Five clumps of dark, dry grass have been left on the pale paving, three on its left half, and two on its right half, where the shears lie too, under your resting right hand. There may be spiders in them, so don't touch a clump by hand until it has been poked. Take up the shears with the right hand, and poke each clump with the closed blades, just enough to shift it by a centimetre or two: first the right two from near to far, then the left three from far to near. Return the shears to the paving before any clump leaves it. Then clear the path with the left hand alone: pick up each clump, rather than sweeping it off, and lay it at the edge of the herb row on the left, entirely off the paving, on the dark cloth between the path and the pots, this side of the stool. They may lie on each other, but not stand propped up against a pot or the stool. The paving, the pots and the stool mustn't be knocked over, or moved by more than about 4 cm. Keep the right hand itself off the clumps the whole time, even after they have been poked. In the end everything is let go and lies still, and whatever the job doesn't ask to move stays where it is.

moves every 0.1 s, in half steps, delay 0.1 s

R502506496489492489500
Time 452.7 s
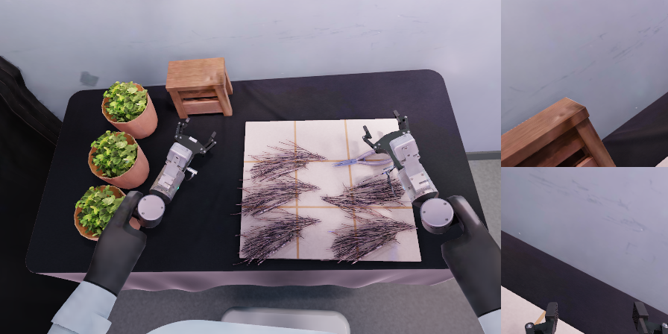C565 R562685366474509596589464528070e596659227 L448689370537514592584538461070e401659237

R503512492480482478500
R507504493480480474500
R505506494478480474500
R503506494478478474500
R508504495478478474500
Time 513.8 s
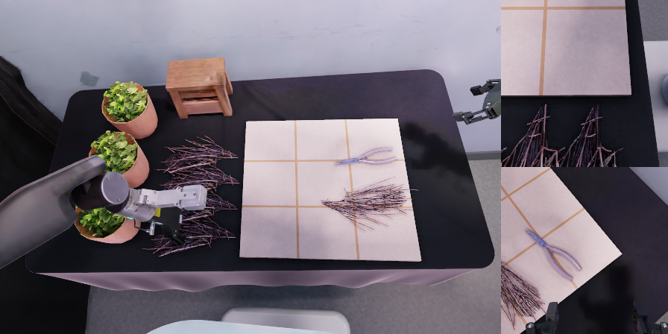C565 R592650353455581537564501577069e618590249 L444695305538592500500500400068e376597253

L535512559502502506500e538500569
L550514570504502506500e549504580
L571516576506502505500e561510587
L593518577506502505500e576516592
L614520573504504502500e590522593
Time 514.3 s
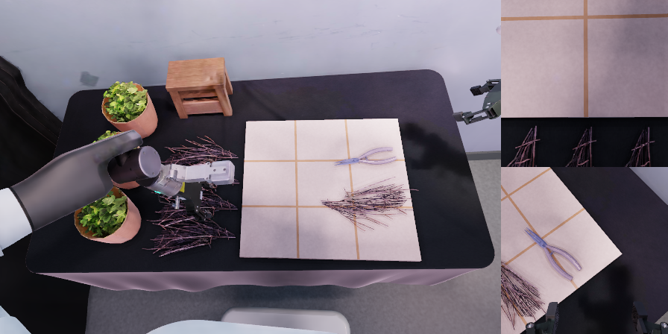C565 R592650353455581537564501577069e618590249 L456699322533594503500503400068e387598270

L636518565504504500500e602526588
L655518555506502498500e613532579
L674516538503502494500e620536566
L684514517501502492500e627540554
L691510500499502490500e628542540
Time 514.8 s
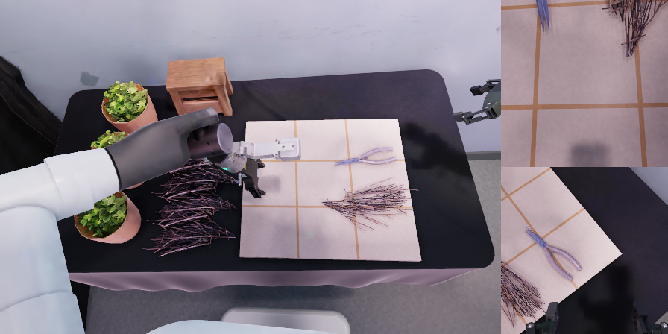C565 R592650353455581537564501577069e618590249 L492703336535593507500507400068e413605289

L691506482497502488500e627540526
L684502467495502488500e622538514
L669498454495500488500e613534503
L652496447493500489500e600530494
L630494447493500491500e587524489
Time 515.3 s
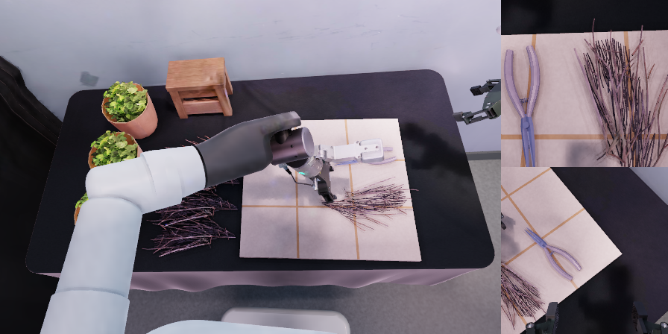C565 R592650353455581537564501577069e618590249 L536704330544590504500504400068e442614294

L606492453493500491500e571518488
L577494461495500492500e551514488
L544496476e529508492
L519498488e514504497
L506498498
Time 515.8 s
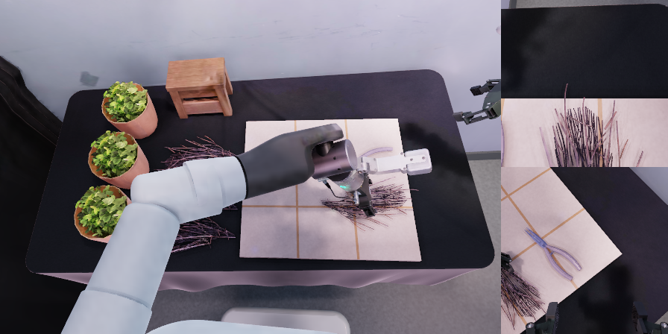C565 R592650353455581537564501577069e618590249 L556703321548588500500500400068e456618292

hold
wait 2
L502522500
L502544500
L500550496
L500542496
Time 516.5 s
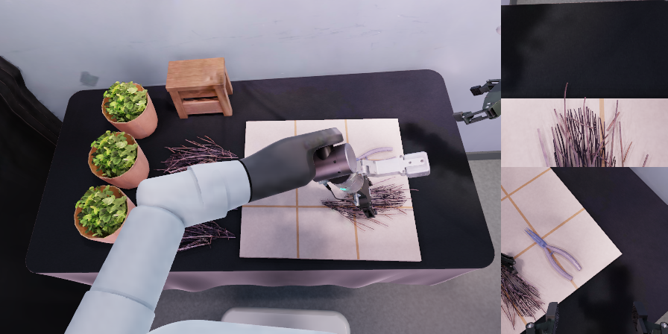C565 R592650353455581537564501577069e618590249 L556707321549587501501501400068e458620291

L500522498498500500460
L500508498498500500460
L500500500500500500460
L500502498500500500460
L500502500500500500460
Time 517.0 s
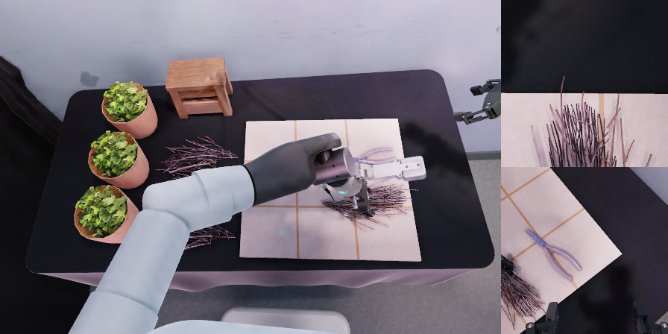C565 R592650353455581537564501577069e618590249 L556711321549587500501500400050e459622290

L500502500500500500460
L500502500500500500460
L500478500
L500454500
L488434505
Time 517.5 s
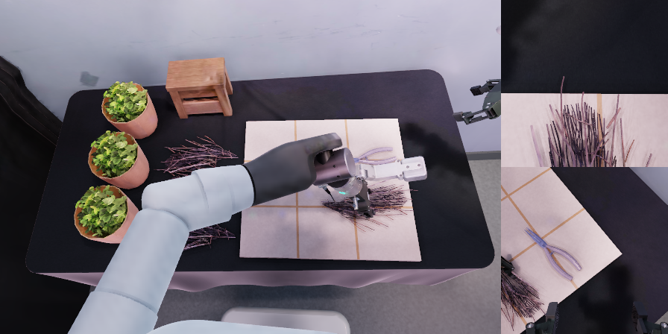C565 R592650353455581537564501577069e618590249 L556709320548588500501499400050e458622291

L477426508e453476516
L481452508e467490509
L496478504
L500496502
L500496502
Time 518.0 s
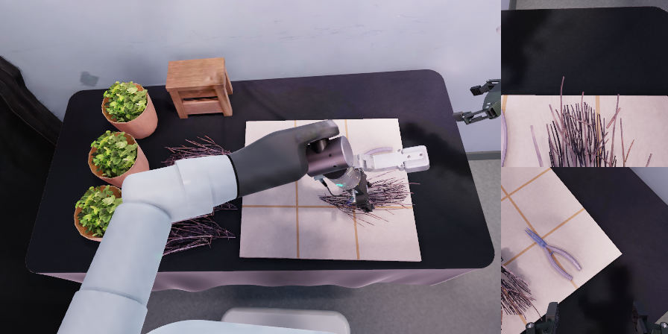C565 R592650353455581537564501577069e618590249 L553699321549587500501499400050e452618293

L500496502
L500496502
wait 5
L489502509e494496502
L456508532502494504490e474490506
L411516562504488506490e447480510
L365520586505482508490e421470511
L322520603507476509490e398462506
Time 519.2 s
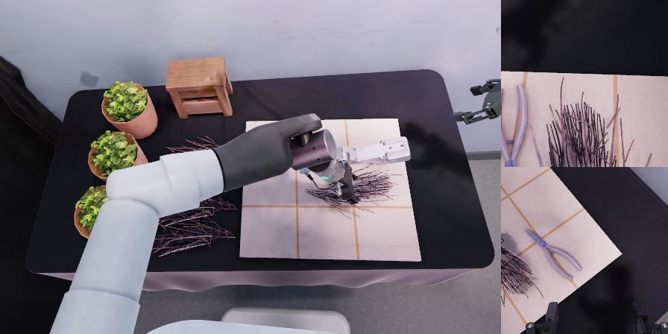C565 R592650353455581537564501577069e618590249 L542701328547588503506501400050e444615294

L292516606507470509490e383456498
L269512595505464508490e372450485
L256506579502460504490e369448471
L254500557500456502490e370450457
L264496536500456498490e379454444
